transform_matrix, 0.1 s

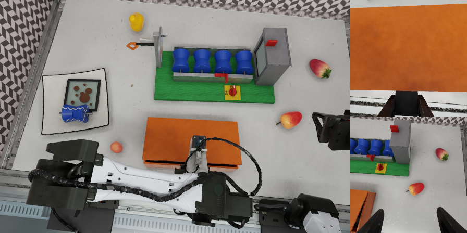R 219 -293 264, 72 12 -69, 16 -99 0, 70. L 90 6 112, 52 6 -85, 4 -100 -4, 27. Camera -11 50 799, 33 2 -94, 10 -99 1
right matrix: 0.679 0.162 0.716 0.219 0.109 -0.987 0.120 -0.293 0.726 -0.004 -0.688 0.264; gripper: 0.070
left matrix: 0.855 0.039 0.518 0.090 0.010 -0.998 0.058 0.006 0.519 -0.044 -0.853 0.112; gripper: 0.027

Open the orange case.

right matrix: 0.679 0.162 0.716 0.219 0.109 -0.987 0.120 -0.293 0.726 -0.003 -0.688 0.264
left matrix: 0.811 0.041 0.584 0.108 0.021 -0.999 0.041 0.010 0.585 -0.021 -0.811 0.157; gripper: 0.023
